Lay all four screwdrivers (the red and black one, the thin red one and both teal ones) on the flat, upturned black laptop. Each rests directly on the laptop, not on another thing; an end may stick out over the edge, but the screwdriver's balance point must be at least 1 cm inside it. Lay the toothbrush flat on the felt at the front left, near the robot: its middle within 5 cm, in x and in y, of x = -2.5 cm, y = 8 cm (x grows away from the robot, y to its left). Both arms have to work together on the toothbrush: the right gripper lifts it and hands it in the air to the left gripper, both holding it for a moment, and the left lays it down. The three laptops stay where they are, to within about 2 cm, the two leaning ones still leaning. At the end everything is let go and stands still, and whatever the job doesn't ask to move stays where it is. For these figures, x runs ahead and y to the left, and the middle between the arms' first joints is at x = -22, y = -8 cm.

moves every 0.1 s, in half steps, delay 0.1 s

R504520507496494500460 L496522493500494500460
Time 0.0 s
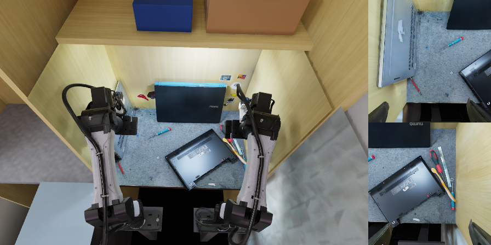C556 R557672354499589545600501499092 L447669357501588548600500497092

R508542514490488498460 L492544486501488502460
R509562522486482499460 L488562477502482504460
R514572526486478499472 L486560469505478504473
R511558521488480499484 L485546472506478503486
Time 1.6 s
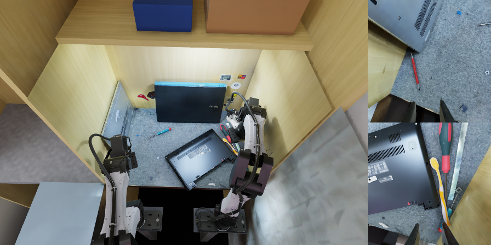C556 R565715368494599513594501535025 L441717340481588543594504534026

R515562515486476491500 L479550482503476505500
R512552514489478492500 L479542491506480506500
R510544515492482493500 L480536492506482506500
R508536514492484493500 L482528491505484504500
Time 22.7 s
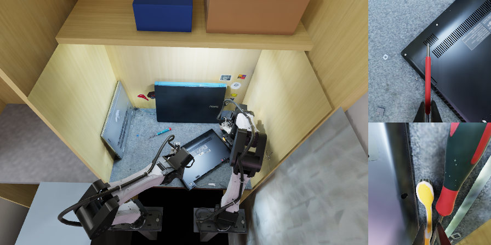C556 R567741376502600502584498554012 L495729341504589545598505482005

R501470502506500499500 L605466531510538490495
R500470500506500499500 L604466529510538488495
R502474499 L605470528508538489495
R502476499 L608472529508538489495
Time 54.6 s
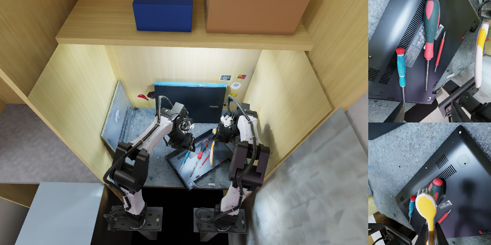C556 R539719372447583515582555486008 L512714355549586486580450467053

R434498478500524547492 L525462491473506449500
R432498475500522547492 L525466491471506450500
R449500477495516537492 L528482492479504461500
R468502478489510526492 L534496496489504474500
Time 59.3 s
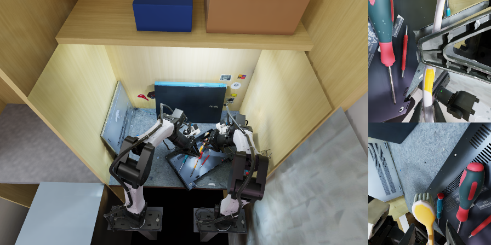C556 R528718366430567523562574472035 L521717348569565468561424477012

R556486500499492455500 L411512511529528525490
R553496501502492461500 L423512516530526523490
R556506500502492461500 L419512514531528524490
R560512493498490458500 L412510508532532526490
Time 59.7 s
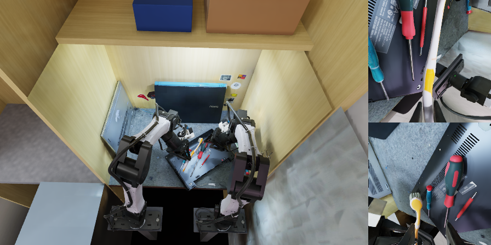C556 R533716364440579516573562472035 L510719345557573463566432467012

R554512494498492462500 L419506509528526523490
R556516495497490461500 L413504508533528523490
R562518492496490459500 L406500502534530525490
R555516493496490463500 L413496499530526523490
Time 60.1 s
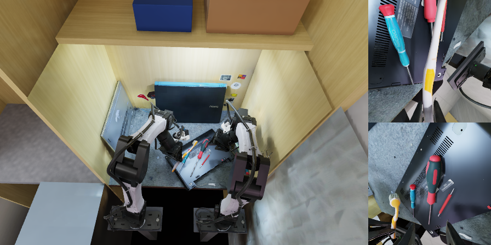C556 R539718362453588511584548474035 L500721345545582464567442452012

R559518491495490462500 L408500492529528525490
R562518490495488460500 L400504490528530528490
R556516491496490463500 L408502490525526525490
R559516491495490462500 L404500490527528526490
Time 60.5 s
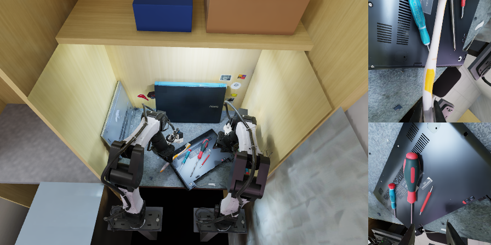C556 R545721359467594506591534477035 L488722343533589469564455438012

R561518488496488459500 L400502487530530527490
R554516487495490464500 L411500491527528524490
R556520482493490461500 L406502493529528525490
R559524478494488458500 L401508493531530524490
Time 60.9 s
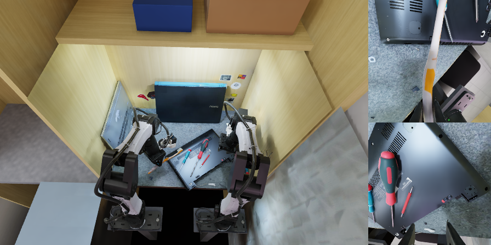C556 R552723358481598503596519481035 L477723340521594475559467426012

R551524477494490463500 L409506491527526524490
R553524472491488462500 L410512493528528523490
R554520474493488461500 L408522492528530523490
R550518475495488462500 L409524487524526524490
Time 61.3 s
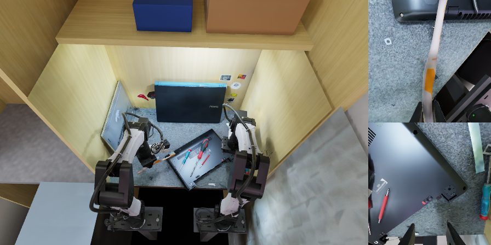C556 R558727356496600499599503485035 L465727340512598486551482416012

R553516472495488457500 L421536488520526521490
R555514471495486457500 L432546491519522519490
R550506475497488461500 L444542489513518516490
R552504475497488461500 L460536489508512514490
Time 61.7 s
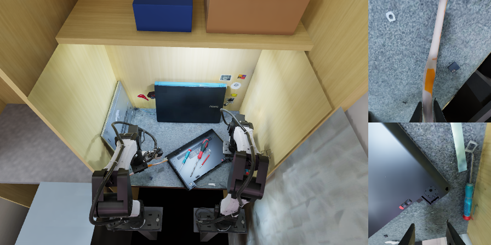C556 R564731353512599497599487490035 L456734338505600496542494410012

R550504475499488460500 L470532495507508512490
R548502475498490462500 L475530495505504509490
R539498479497492470500 L477522494502500508490
R534496484498492471500 L479516495500498509490
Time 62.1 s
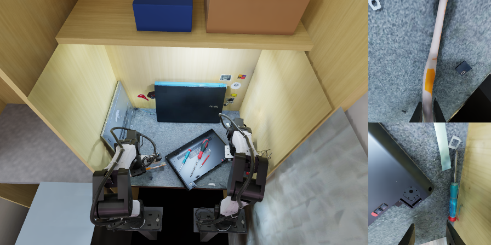C556 R570734351527596497596473495035 L453740338503600499538498407012

R533496485499492473500 L481514494500498509490
R529496482500494475500 L481514494499498507490
R529496482500494475500 L483514493498498508490
R528494485500494475500 L481514494499496507490
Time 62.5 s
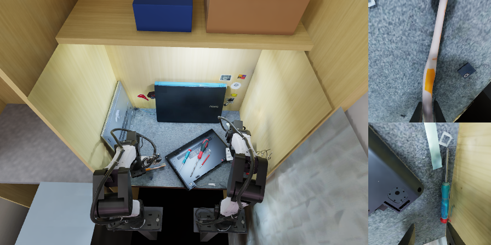C556 R573735350535594498594465498035 L453742338503600500537499407012

R528494485500494475500 L483514493499496507490
R524494485500496479500 L483512493499496507490
R520490487500496484500 L482508496499496507490
R515488490500498487500 L482506496499496507490
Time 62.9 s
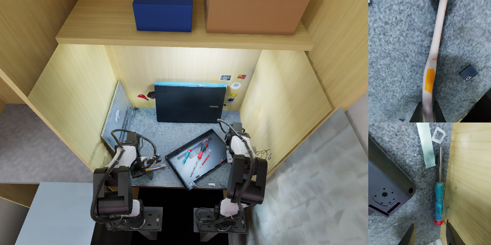C556 R576736349541591498591459500035 L453743338503600500537499407012

R513488491501498488500 L484506495499496507490
R511490492502500490500 L484506495499496507490
R511490492502500490500 L482506496499496507490
R509492495502500492500 L484506495499496507490
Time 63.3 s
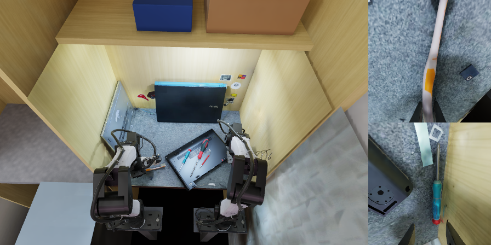C556 R577736348543590498590457501035 L453743338503600500537499407012

R505494497 L486506494499496507490
R504498498 L489506492498498505490
L492504493
L494504494
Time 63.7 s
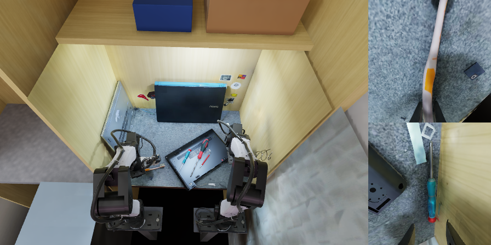C556 R578735347546589499589454501035 L452744338501600500538500407012

L496504493
L496504493
L496504493
L496504493
L496504493
L496504493
L496504493
L496504493
L496504493
R498500501500500500485 L496504493498500501519
R497500499500500500485 L496504493496500502519
R500500500500500500493 L497502495498500501514
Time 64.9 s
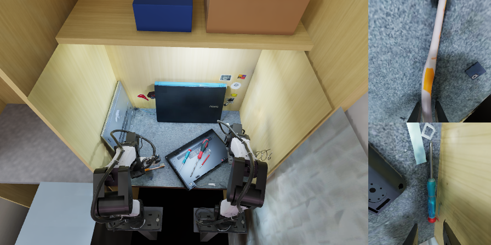C556 R578735347546589499589454501025 L451744338500600500538500408022

L502494504
L503494505
L503496505
R506508499499496498500 L502468504
R512516501498490496500 L502440504
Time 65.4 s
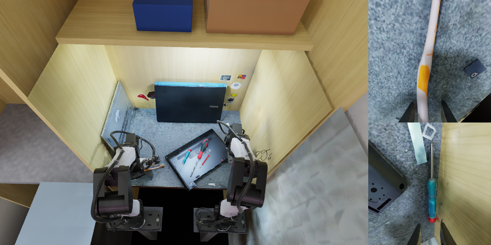C556 R578735348546589500589454501021 L451745336500600498539498408029

R514520497498492496500 L500412513508498498500
R515520494496494497500 L496392536519494497500
R519520492 L497392533520492494500
R519522492 L496394527522484486500
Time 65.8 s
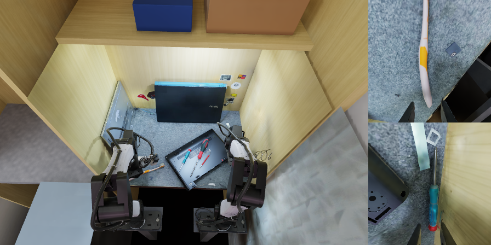C556 R578738349547588504588453504021 L450734334500600494541495409029

R519526492493500499500 L498394522525478480500
R515528490493500499500 L501406522526478477500
R512530489491500500500 L505414522528480476500
R512530489491500500500 L507422517525480475500
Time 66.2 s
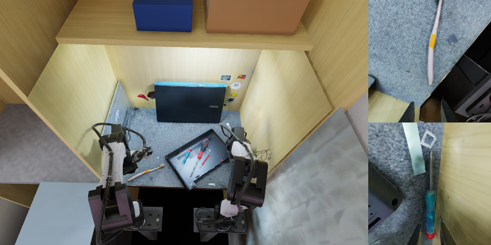C556 R580739349548588505588452504021 L447722334506600500552497414029

R513528491491500500500 L508424516526482477500
R510524488491500500500 L510436519525488482500
R508522489492502502500 L512442518524490485500
R508520489492502502500 L510446515520492487500
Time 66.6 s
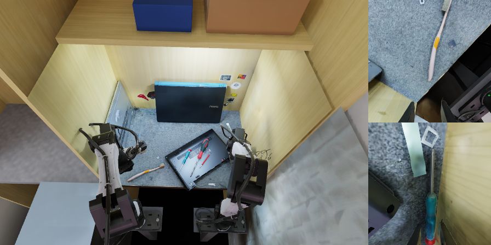C556 R581741349548588505588452505021 L446715334514599507561497420029

R509520491492502502500 L509446513520492487500
R507520492492502502500 L508448516521492489500
R507520492494502501500 L510450515519494490500
R507518492494502501500 L510450515519494490500
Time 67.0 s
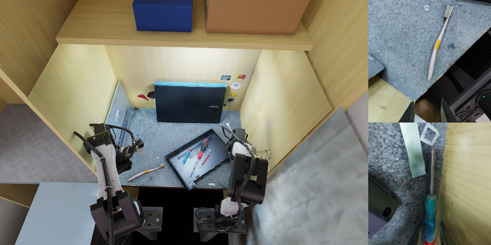C556 R582742349548588504588452505021 L445711334518598511565497424029

R506518490494502501500 L508450514519494490500
R506518490492502502500 L509456513519496492500
R506518490492502502500 L510462515518498495500
R504518491492502502500 L512464514516500496500
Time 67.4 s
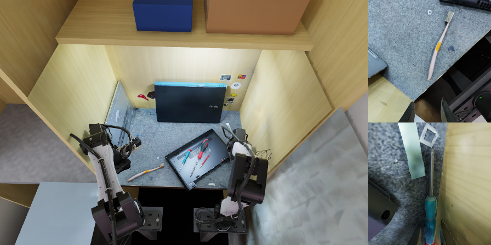C556 R582743349548588504588452505021 L445709334520597515568497427029

R504516491494500501500 L511466512513500495500
R503510494 L511468512514500497500
R503510494 L511468512514502497500
R501510493 L510474510512502496500
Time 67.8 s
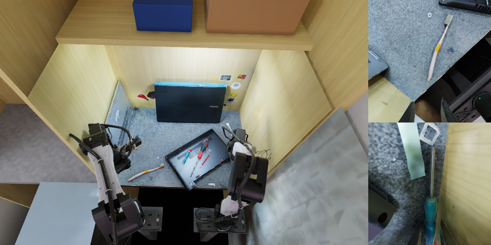C556 R583743349548588504588452505021 L446707335521596517568498427029

R501510493 L508484507507502496500
R501510493 L505494504
R501510493
R501510493
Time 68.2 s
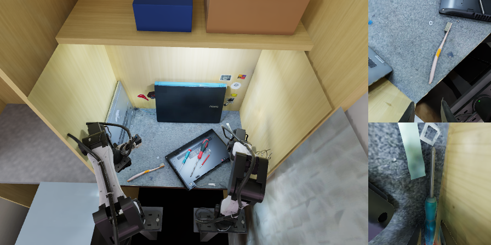C556 R583743349548588504588452506021 L447705336523595520568500426029

R501510493
R501510493
R501510493
R501510493496502502479
R501510493496502502479
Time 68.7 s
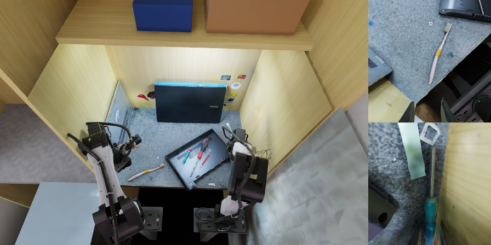C556 R583743349548588503587452506018 L447705336523595521568500426029

R497508495497502504486
R495508496497502504486
R495508496497500504486
R495508496
R495508496
R495508496
R495508496
R495508496
R495508496
R495508496
R495508496
R497508495
R497508495
R497508495
R497508495
R497508495
R484482495
R471458493
R448424505501498506490
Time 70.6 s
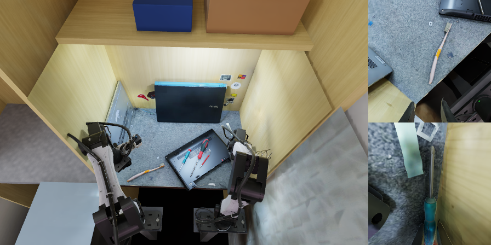C556 R583743347548588500587452507014 L447705336523595521567500426029

R434392533511496508490
R432390572523490513490
R437404595530488518490
R439426585524486524490
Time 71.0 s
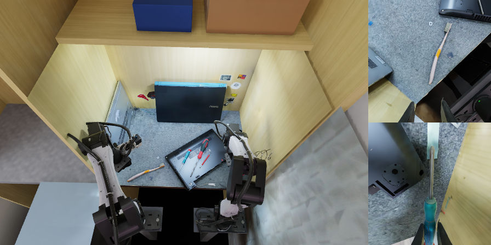C556 R573734346542591495590459515014 L447705336523595521567500426029

R434446580516482530490
R432462586509476534490
R443472571508478528490
R441476572507476530490
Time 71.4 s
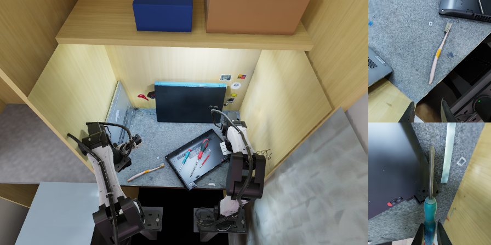C556 R565729356528596499594473520014 L447705336523595521567500426029

R434476576504472534490
R444476568505476527490
R443488567505474527490
R446494560504476525490
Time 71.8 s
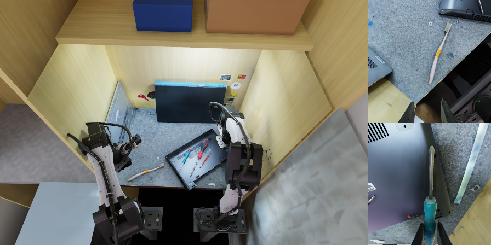C556 R558730364514599498595487530014 L447705336523595521567500426029

R450496563504476525490
R459502547506482520490
R470502537509486513490
R478500527510490506490
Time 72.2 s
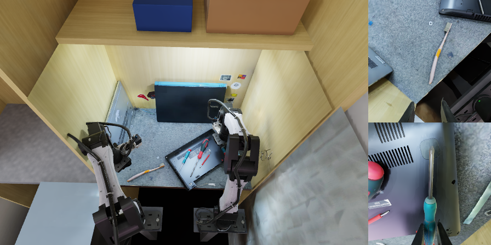C556 R553734369504600495593499537014 L447705336523595521567500426029

R481500524511492503490
R483502516508494502490
R482504509505494502490
R485508506504494503490
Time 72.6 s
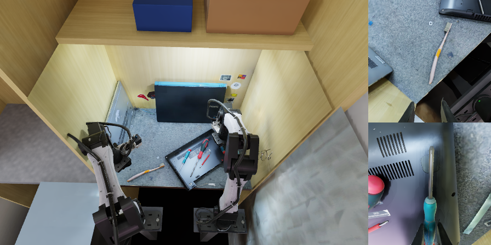C556 R553736372502600498592499539014 L447705336523595521567500426029

R485508506504494503490
R485508506504496503490
R485502506
R487500505
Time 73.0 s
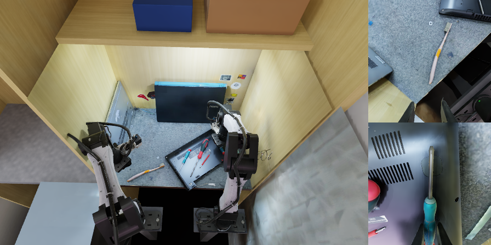C556 R552738372502600498592499539014 L447705336523595521567500426029

R487500505
R485500506
R485500506
R487500505
R487500505
R487500505
R487498505
R487498505
R487498505
R487498505
R487498505
R487498505503496501522
R487498505503496501523
R486498503503496501517
R490494503
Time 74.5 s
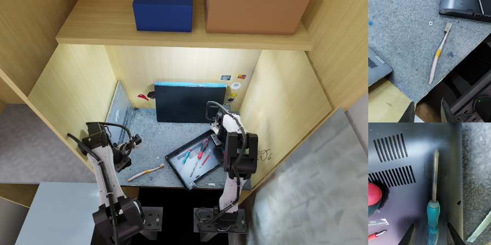C556 R551739372502600498592499540035 L447705336523595521567500426029

R496494502
R499492503
R501466502
R501438502
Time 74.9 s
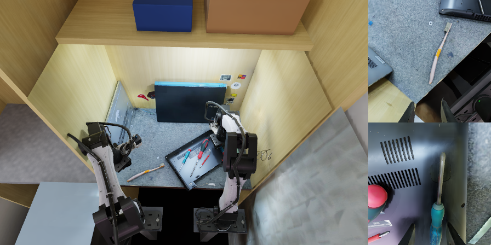C556 R551739372502600498591499541035 L447705336523595521567500426029

R499396503508502502500
R498362513522506502500
R493346495535514506500
R489346472543524509500
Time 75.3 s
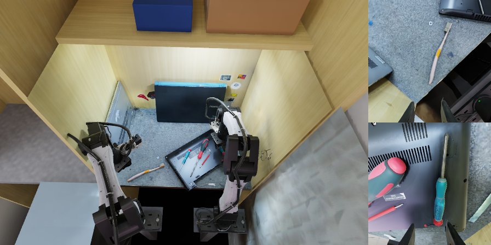C556 R550728368500600495591502540035 L447705336523595521567500426029

R485364451543530509500
R484392432537532510500
R486422435528532510500
R490438442522530511500
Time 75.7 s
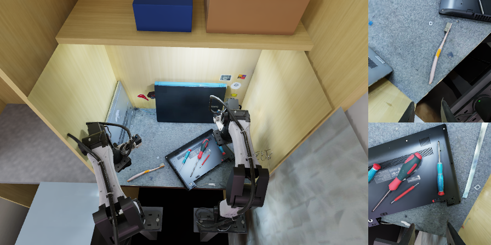C556 R548707360497598518595497530035 L447705336523595520567500426029

R492462464513520507500
R496480480506514503500
R497494490501508502500
R500498491499506503500
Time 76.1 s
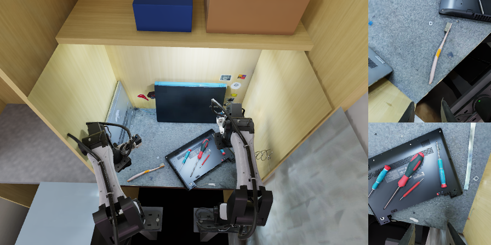C556 R546701355496597526598498521035 L447705336523595520567500426029

R501496493
R501496493
R502496495
R503494496
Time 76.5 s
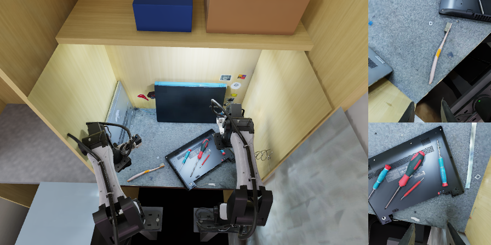C556 R546701355496597525598499520035 L447705336523595520567500426029

R501494497
hold
hold
hold
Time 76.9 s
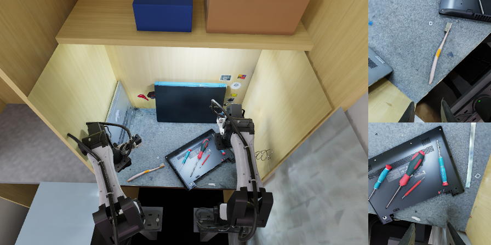C556 R546700354496597526598499519035 L447705336523595520567500426029

hold
hold
hold
hold
